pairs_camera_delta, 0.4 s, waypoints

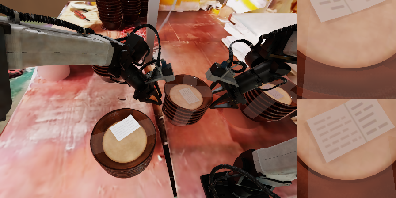R 216 0 467, -68 45 57, 7 -74 67, 60. L 38 -1 486, 69 57 44, -9 67 -73, 33. Camera 465, 7 -63 -78

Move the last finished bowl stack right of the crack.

R: position x=+37 y=-23 z=+2 rotation rx=+3.3 ry=-1.4 rz=+3.9 grip=+1 | L: position x=+74 y=-18 z=-2 rotation rx=+4.4 ry=+7.5 rz=+0.6 grip=-1
